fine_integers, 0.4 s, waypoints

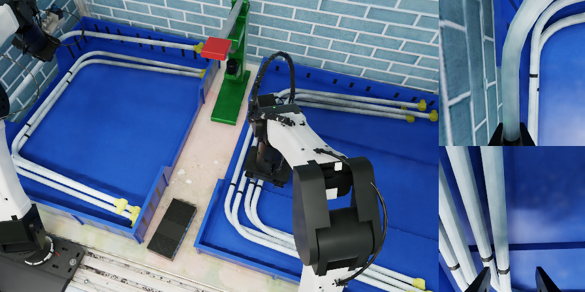R 307 -153 57, -3 -1 -100, -5 -100 1, 44. L 477 533 132, 31 30 -90, -1 -95 -32, 13. Camera -63 -160 800, 50 17 -85, 29 -96 -1
30692,-15317,5676,31325,-858,-390,4377,47661,53267,13230,-27805,858,-4469,1328

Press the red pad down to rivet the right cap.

30743,-15305,6087,31391,-914,-255,4374,47656,53266,13224,-27806,859,-4467,0
